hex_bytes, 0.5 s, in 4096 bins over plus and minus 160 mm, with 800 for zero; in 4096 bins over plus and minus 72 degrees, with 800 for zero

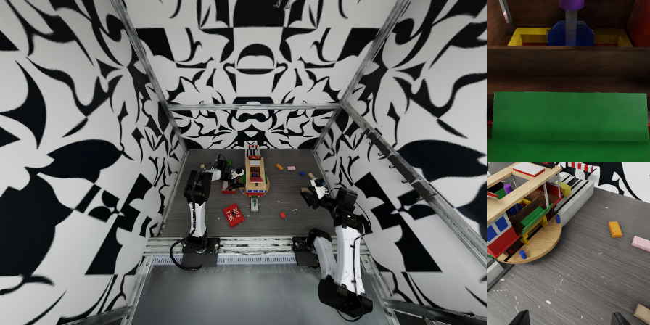R 335 663 334, -48 46 74, 84 0 54, 54. L 3 830 495, 92 39 -1, -1 -1 -100, 74. Camera 904, 1 78 62, 100 -1 0

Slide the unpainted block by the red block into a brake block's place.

8008008008008008006617937CA7668138247FA0B2
